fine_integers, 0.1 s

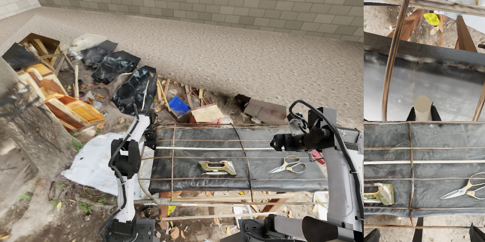R 280 -354 302, 47 1 -88, -1 -100 -2, 92. L 405 240 71, -15 -8 -99, 98 11 -16, 12. Camera -68 70 872, 64 1 -76, 0 -100 -1
28003,-35378,30226,-30321,207,-7565,9180,40504,23968,7051,-20414,-22990,2462,1232

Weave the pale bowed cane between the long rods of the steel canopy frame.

28013,-35378,30241,-30319,205,-7576,9180,40641,23141,7337,-20535,-23046,2583,0
